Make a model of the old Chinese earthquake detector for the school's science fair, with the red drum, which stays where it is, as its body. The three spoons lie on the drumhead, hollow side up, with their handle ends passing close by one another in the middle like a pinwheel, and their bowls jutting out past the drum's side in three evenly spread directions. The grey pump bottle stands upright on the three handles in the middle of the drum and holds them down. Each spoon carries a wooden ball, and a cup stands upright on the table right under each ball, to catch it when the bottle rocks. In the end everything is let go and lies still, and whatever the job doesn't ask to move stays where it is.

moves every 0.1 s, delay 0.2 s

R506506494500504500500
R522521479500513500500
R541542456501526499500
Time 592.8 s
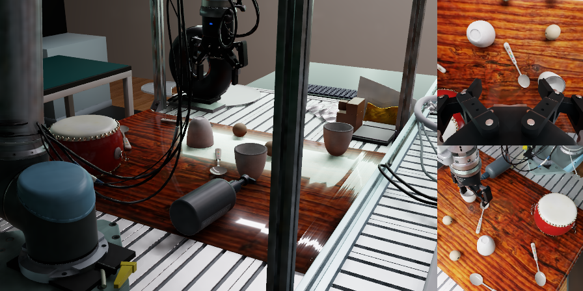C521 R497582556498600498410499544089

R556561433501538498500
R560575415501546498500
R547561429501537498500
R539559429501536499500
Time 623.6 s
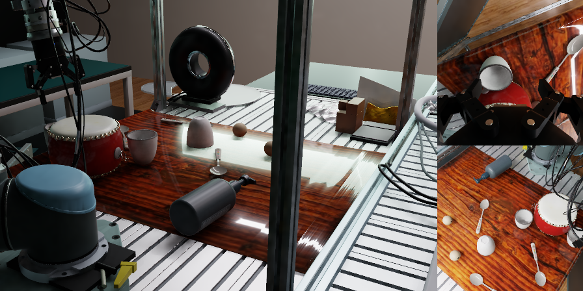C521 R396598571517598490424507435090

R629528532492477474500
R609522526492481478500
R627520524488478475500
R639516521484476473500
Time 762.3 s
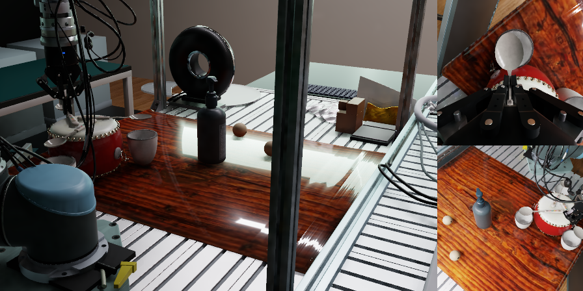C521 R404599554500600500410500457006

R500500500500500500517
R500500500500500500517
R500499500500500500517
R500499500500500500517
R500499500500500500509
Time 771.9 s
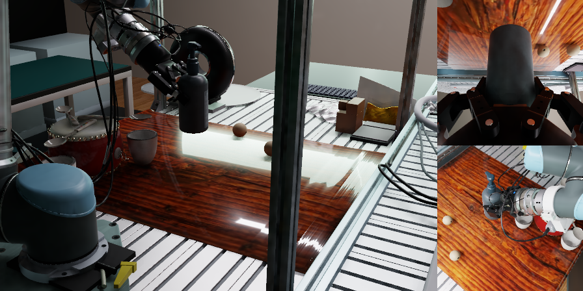C521 R483587549572562468459500409072

R444456486499494500490
R436453485500497500490
R429450484
R445461487
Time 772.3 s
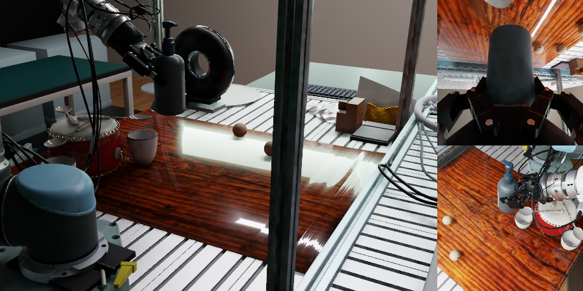C521 R467574546575561477471500404072

R462473490
R478486494
R489494497
R495498499
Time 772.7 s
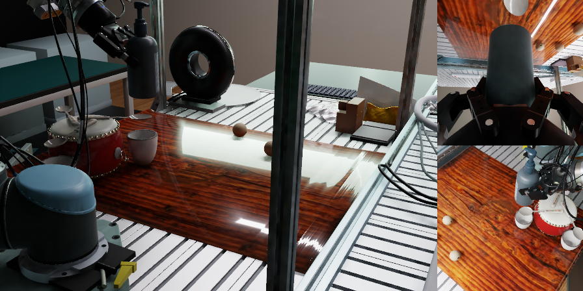C521 R456565543575562477471500404072

R498500500
hold
hold
hold
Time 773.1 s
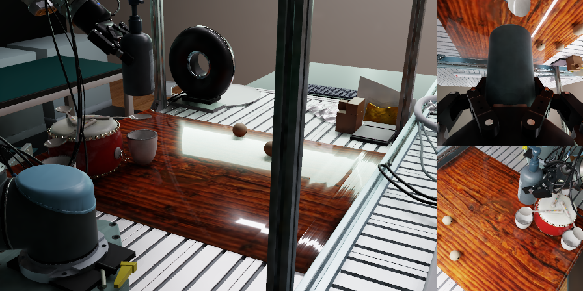C521 R453564542575561477471500404072

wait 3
R490503500500497500490
R464511498500491500490
R432520492500482500490
R405527484500475500490
R395531476500472500490
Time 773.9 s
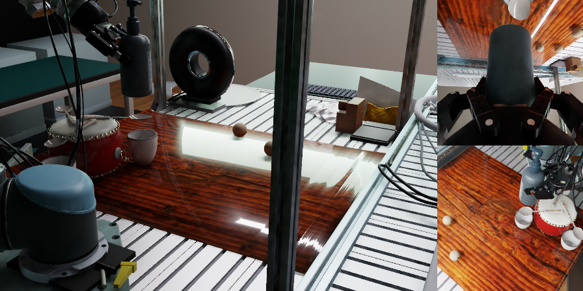C521 R451565543576561479474500404072

R409527475500475500490
R435519480500482500490
R461512486501488500490
R479506492501494500490
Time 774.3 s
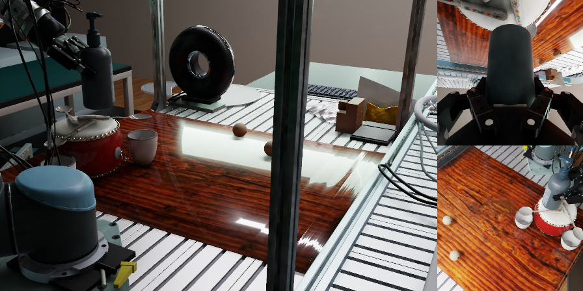C521 R428572539579561495494499400072

R490502495501497500490
R495500497
R498499498
hold
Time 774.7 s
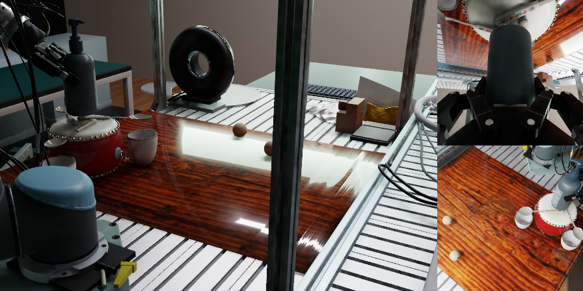C521 R421574537579561501502500400072

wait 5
R501502501
R501504501
R501505501
R501506501
R501507501
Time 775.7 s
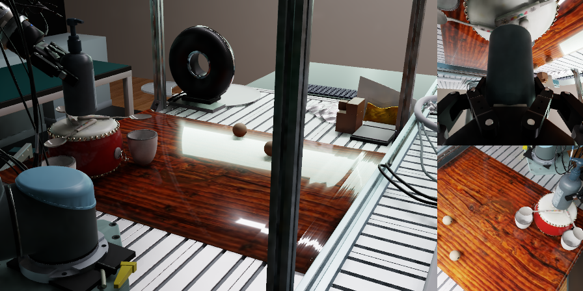C521 R420574537579561502502500400072

R500506501
R500505501
R500505501
R500505501
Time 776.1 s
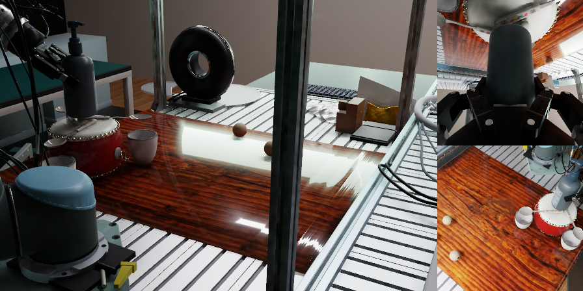C521 R420575537579561502502501400072

R500505501
R500505501
R500506501
R500506501
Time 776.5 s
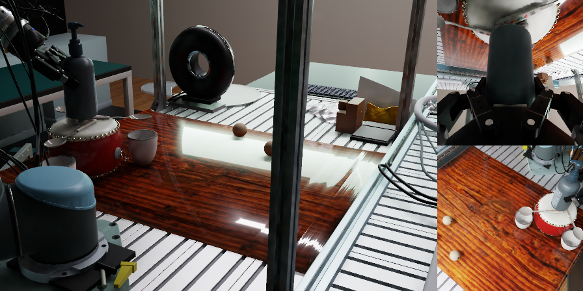C521 R421576537579561502502501400072

R499505500
R499505500
R499505500
R499505501
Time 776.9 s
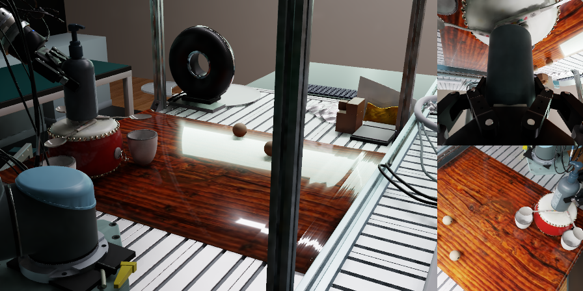C521 R421577537579561502502500400072

R499505501
R499504501
R499503500
R500502500
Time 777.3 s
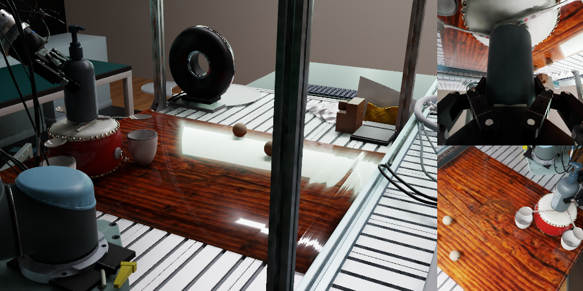C521 R421578537579561502502500400072

hold
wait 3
R499500500499500501518
R499500500499500501518
R499500500500500501518
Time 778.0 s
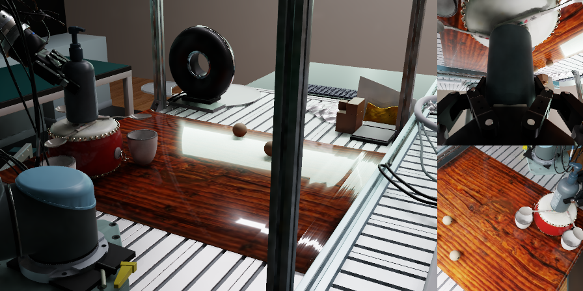C521 R421578537579561502502500400072

R500499500500500500518
R500499500500500500517
hold
R497496500
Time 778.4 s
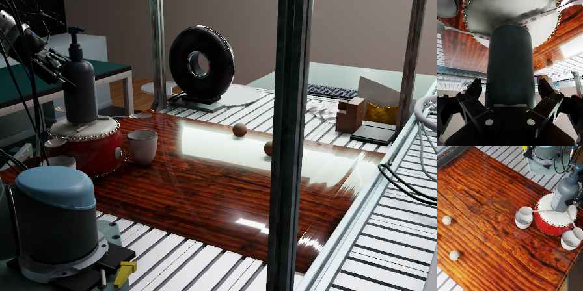C521 R420578537579562501502500400089

R493494500
R485488500
R478484499
R465471504
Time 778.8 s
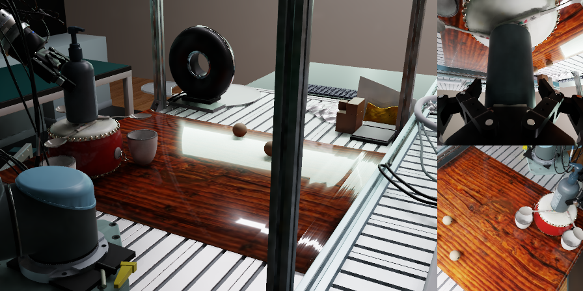C521 R420578537579562501502500400090

R455461509
R452452524500500500475
R452446538500500500475
R455444549500500500475
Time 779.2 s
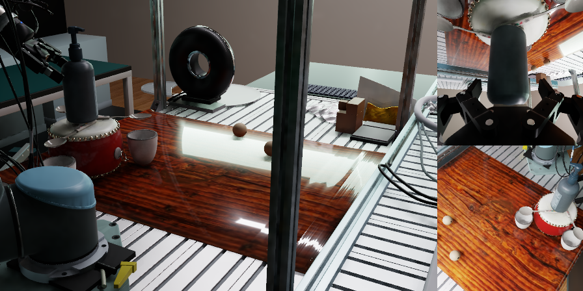C521 R411570539579562501502500400090

R457443556
R468457544500500500487
R479471531
R488484517
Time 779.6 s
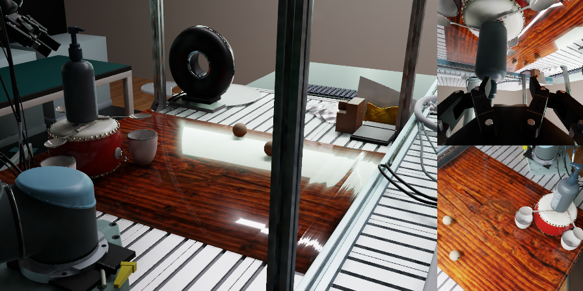C521 R401556551579562501502500400065

R494493508
R497497504
R498499501
hold
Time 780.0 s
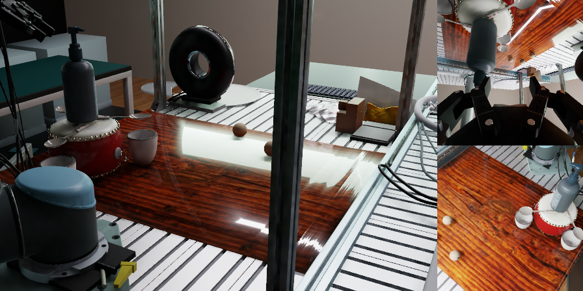C521 R398552555579562501502500400065

hold
hold
hold
hold
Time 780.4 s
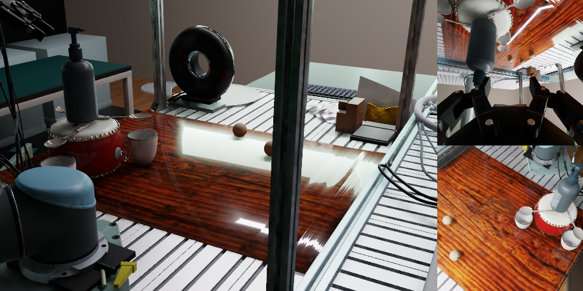C521 R398552556579562501502500400065

hold
R504503501501502500500
R511508504503507502500
R524517509507515505500
R539529515511525508500
R556540521516536511500
R571551525521546513500
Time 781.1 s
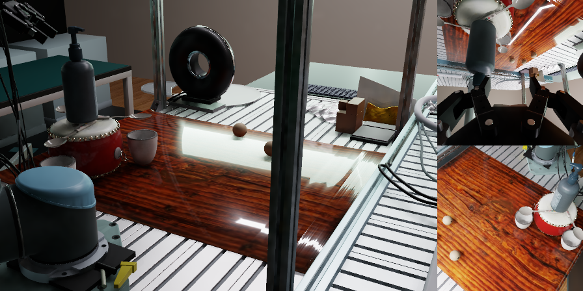C521 R401555557577563498494503400065

R586560528525556514500
R600568530528564514500
R580553523522551510500
R589557523524556510500
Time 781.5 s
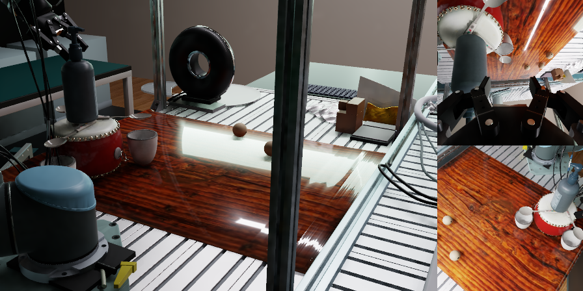C521 R419568562566573481455518412065

R599559522526562509500
R616566522530571509500
R595552517524558507500
R606553515525563506500
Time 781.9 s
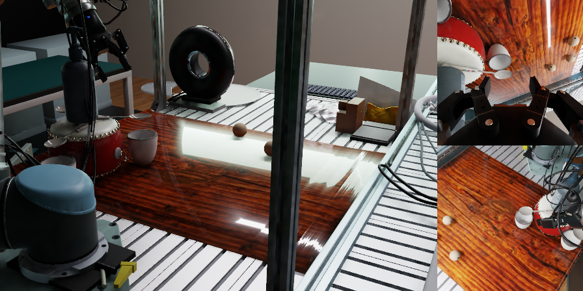C521 R441583567547583469418527450065

R615553511526566506500
R593541507521553504500
R606543503522558504500
R615542498523561503500
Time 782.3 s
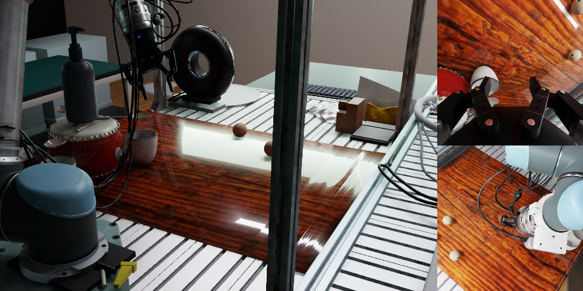C521 R467596570525592469404528505065

R627543492525567503500
R603532492520553502500
R604530486519553502500
R602526481518551502500
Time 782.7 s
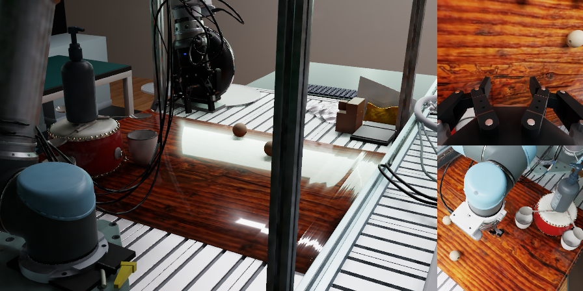C521 R490605570511597476416522549065

R602524477518550502500
R597521474517547502500
R583516475514540501500
R562511480511529501500
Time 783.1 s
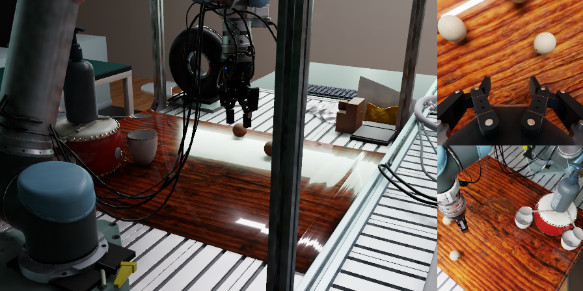C521 R517613564501600491449509585065

R541506486507519500500
R524502492504511500500
R513500496502506500500
R507499498
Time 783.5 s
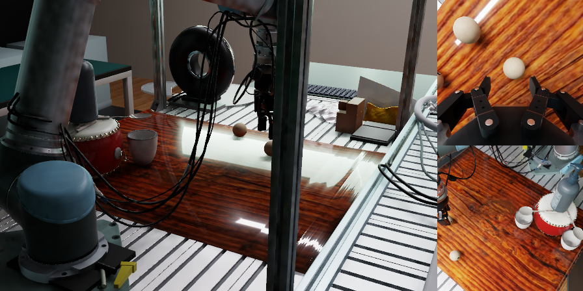C521 R530616560500600498469501595065

R504499499
R503499499
R502499500
hold
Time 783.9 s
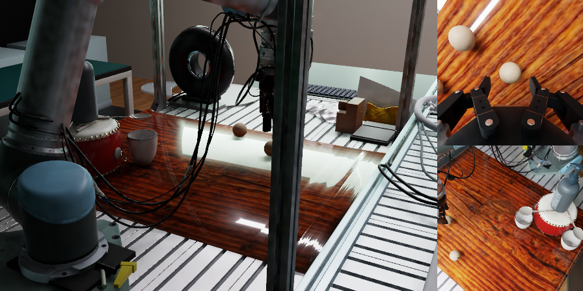C521 R532616559500600500472500596065

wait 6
R500504500
R500508500
R500511500
R499512499
R499513499
